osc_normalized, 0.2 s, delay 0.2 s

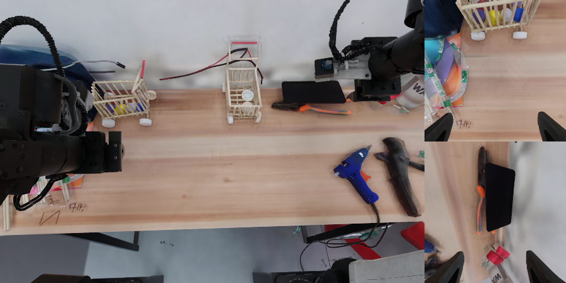R 396 -309 166, 44 0 -90, 90 0 44, 69. L 257 215 128, 45 0 -89, 0 -100 0, 94. Camera 57 4 545, 46 -3 -89, -3 -100 2

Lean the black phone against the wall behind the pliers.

[0.047, -0.030, -0.138, 0.008, -0.161, -0.005, -0.27, 0.000, 0.000, 0.000, 0.000, 0.000, 0.000, -1.00]
